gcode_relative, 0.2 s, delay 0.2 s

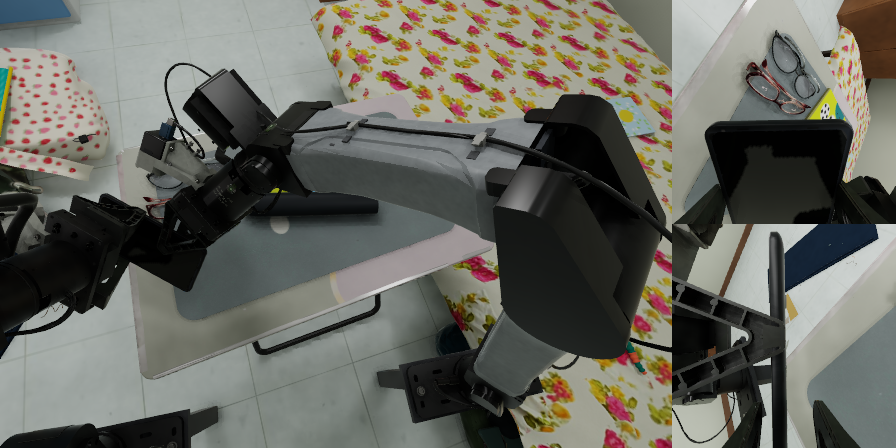R 244 133 127, -24 78 -58, 61 -35 -71, 37. L 256 191 129, 60 -35 -72, 52 -51 69, 75. Camera 52 -1 569, 38 -16 -91, -19 -98 10

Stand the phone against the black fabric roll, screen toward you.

T1 G91 G1 X-1.6 Y0.3 Z0.5 A-0.1 B0.2 C0.2 S0.0
T2 G91 G1 X-0.8 Y-0.7 Z-0.8 A0.1 B0.1 C-0.2 S33.3
